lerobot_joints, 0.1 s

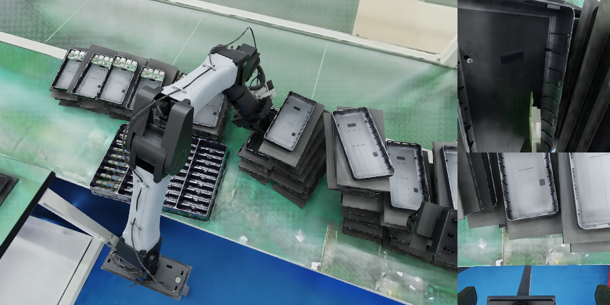R joints -21 64 92 -93 -10 -19, 191 -275 305, 45 0 -89, 0 -100 0, 92. L joints -10 124 107 -69 40 -7, 409 51 120, -6 -64 -76, -4 -76 65, 6. Camera -32 6 758, 47 16 -87, 34 -94 0
{"right_j1.pos": -21.2, "right_j2.pos": 63.8, "right_j3.pos": 91.7, "right_j4.pos": -92.7, "right_j5.pos": -9.5, "right_j6.pos": -19.0, "right_grip.pos": 100, "left_j1.pos": -9.6, "left_j2.pos": 123.9, "left_j3.pos": 107.2, "left_j4.pos": -69.4, "left_j5.pos": 40.3, "left_j6.pos": -7.3, "left_grip.pos": 6}

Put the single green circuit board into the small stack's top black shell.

{"right_j1.pos": -21.2, "right_j2.pos": 63.8, "right_j3.pos": 91.7, "right_j4.pos": -92.7, "right_j5.pos": -9.5, "right_j6.pos": -19.0, "right_grip.pos": 100, "left_j1.pos": -9.5, "left_j2.pos": 124.0, "left_j3.pos": 107.3, "left_j4.pos": -69.8, "left_j5.pos": 39.9, "left_j6.pos": -7.5, "left_grip.pos": 0}
